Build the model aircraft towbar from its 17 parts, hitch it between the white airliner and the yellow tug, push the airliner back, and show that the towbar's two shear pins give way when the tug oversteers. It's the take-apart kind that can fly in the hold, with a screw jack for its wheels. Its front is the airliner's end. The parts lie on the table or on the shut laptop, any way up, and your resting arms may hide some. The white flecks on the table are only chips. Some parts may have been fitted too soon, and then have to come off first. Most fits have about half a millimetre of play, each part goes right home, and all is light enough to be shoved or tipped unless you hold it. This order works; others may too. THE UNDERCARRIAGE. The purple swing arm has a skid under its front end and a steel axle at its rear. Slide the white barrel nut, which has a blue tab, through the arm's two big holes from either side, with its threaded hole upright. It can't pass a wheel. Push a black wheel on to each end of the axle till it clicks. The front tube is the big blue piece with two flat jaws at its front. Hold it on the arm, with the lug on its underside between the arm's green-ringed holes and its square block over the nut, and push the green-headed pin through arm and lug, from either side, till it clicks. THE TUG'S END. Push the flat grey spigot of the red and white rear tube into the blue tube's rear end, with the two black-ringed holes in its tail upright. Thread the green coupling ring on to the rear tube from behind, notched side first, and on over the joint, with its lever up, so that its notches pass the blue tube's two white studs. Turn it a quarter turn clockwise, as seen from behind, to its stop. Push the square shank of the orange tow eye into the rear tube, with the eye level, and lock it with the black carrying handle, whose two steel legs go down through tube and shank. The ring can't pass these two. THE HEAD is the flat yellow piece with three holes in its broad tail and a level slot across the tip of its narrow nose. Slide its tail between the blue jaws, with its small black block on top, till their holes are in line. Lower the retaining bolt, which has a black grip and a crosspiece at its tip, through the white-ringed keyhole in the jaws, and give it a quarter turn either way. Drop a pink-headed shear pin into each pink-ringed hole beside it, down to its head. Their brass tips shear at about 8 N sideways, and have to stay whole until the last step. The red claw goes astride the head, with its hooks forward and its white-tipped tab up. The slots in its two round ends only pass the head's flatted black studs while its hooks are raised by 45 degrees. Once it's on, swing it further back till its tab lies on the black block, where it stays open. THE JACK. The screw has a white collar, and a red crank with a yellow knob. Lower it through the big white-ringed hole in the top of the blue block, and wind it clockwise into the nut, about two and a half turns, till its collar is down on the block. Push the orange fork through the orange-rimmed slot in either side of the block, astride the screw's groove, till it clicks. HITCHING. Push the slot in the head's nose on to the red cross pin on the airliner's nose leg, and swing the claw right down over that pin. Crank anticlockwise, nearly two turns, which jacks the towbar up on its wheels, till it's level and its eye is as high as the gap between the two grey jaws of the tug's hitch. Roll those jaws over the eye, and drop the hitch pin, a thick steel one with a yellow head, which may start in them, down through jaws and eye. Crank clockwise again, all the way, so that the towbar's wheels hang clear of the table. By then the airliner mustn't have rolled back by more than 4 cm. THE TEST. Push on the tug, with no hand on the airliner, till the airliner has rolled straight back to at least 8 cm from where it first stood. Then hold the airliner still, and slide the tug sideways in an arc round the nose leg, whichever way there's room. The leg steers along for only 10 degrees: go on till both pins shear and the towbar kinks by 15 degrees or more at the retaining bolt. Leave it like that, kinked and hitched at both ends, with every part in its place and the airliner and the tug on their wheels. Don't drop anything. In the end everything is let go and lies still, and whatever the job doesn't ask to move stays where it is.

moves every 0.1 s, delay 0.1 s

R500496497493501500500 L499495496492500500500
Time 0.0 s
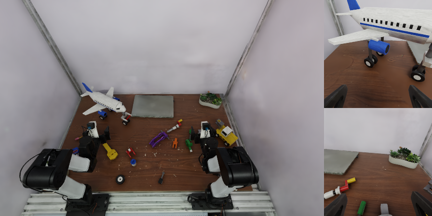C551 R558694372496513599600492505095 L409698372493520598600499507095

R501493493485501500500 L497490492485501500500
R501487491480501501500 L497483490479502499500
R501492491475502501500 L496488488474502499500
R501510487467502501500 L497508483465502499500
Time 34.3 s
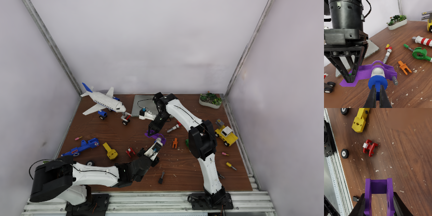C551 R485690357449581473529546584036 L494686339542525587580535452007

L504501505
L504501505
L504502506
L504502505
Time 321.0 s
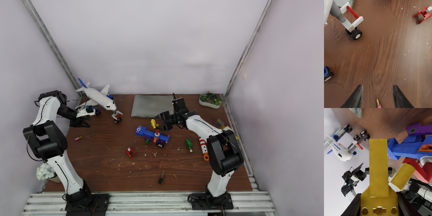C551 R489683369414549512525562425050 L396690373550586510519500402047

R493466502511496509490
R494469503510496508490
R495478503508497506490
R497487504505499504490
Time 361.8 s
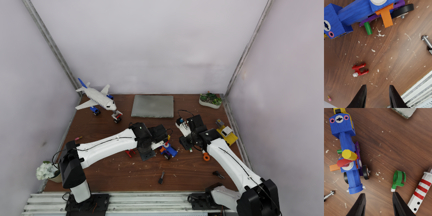C551 R530688346471586541582500558040 L481691328496598519547519414035

L535521483501470486500
L536527482500470488500
L536531480499471489500
L535535479498471490500
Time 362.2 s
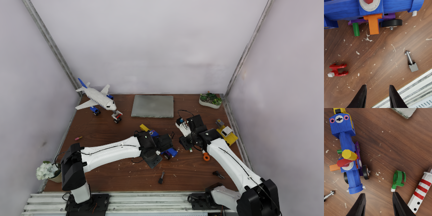C551 R530688346471586541582500558040 L489696321502598519569512429035

L525527486498478492500
L523523487499479493500
L522522488499480493500
L521524486499481494500
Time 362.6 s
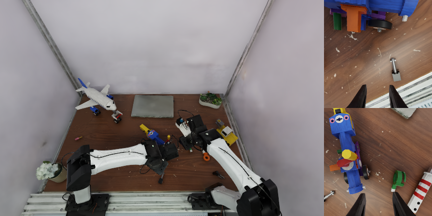C551 R530688346471586541582500558040 L496703315506598517583505444035

L516521489499486496500
L513519490499489498500
L510517492499490498500
L508518491499492499500
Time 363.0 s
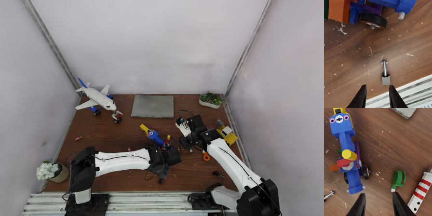C551 R530688346471586541582500558040 L500706312508598517589501455035

L507518491499493500500
L507517492499494501500
L507517492500495501500
L506516492500495501500
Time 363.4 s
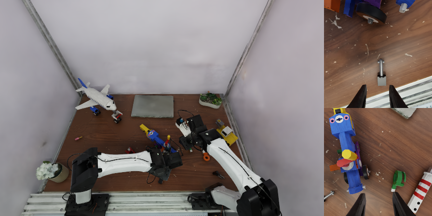C551 R530688346471586541582500558040 L501709309508598516592499460035

L506515492500495500500
L505514495500496500500
L504513497500497501500
L504512499
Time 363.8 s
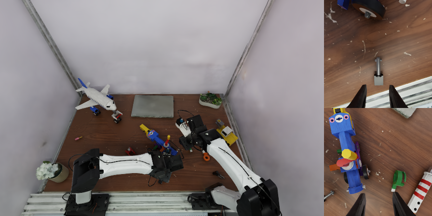C551 R530689346471587541582500558040 L502710307508599515593498464035

L503511499
L504510499
L504510499
L503508499
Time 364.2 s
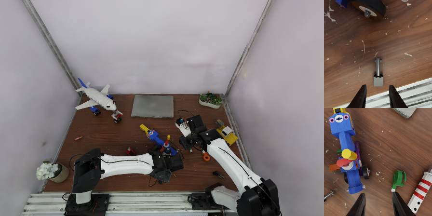C551 R530689346471587541582500558040 L502711307507599515593499464035

L503504500
L502500501
hold
hold
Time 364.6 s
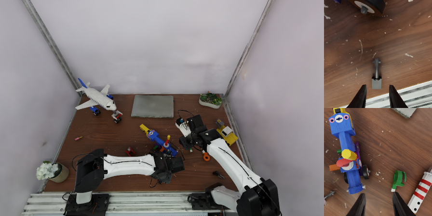C551 R530689346471586541582500558040 L502713307506599515594499465035

hold
L503507505502500499500
L505513507503500498500
L504515507503500498500
L501517506
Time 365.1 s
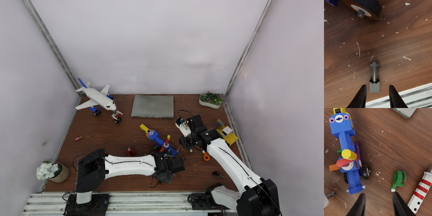C551 R530689346471586541582500558040 L504715307508598516594498465035

L499515505
L499514505
L498512504502500500500
L498509504
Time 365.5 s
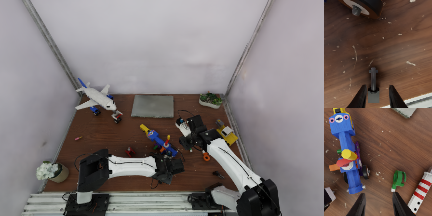C551 R530689346471586541582500558040 L504719308509598517594498465035

L496508503501500501500
L495509503
L494511502500500503500
L493510503500500503500
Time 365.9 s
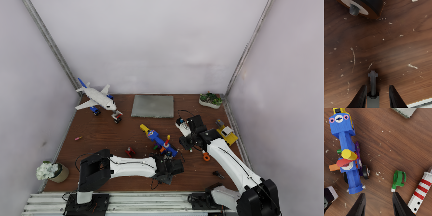C551 R530689346471586541582500558040 L504721308509598518594498465035

L494507503
L495504503
L496503503
L495503503
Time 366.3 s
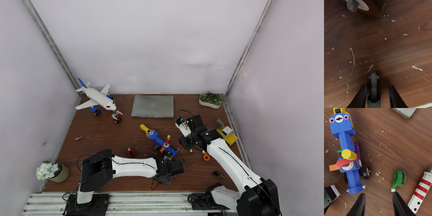C551 R530689346471586541582500558040 L504723308508598518594499465035

L496502503
L497502503
L498501502500501501465
L499500500500501501465
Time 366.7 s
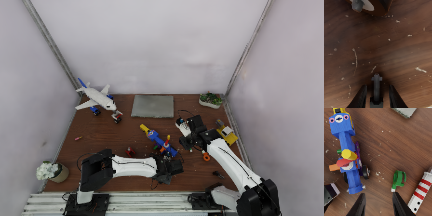C551 R530689346471586541582500558040 L503723309507598518594499466024

L499500500500501501487
L499500499500501500494
L499500499500500500494
L499500499500500500494
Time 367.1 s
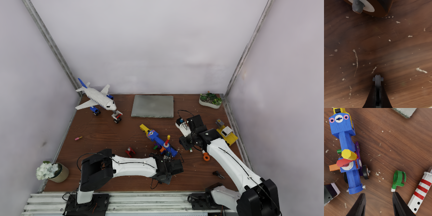C551 R530689346471586541582500558040 L503723309507598518594500465007

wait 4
L495487499499500502494
L490473499499499504494
L485465510499495503494
L485458522500492500494
L488458528501490496494
